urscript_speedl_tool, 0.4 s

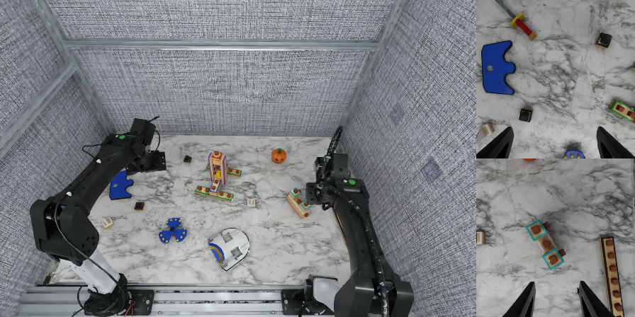R 266 693 418, 1 88 47, 100 0 -1, 44. L -317 683 524, -12 91 40, 98 4 21, 84. Camera 869, 0 77 64, 100 -1 0

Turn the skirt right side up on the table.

speedl(in_tool([0.000, 0.000, 0.000, 0.00, 0.00, 0.00]), a=5) # right
rq_move(133) # right
speedl(in_tool([0.019, -0.103, 0.059, 0.01, -0.01, -0.05]), a=5) # left
rq_move(25) # left
